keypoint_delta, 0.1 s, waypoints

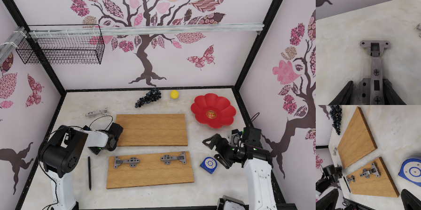R 219 734 355, -51 70 50, 60 71 -37, 93. L -368 874 469, -76 53 38, 47 4 88, 43. Camera 891, -1 77 63, 100 1 0

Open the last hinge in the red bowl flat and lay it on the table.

R498505506502530488520514467 L519471499505496509499500502
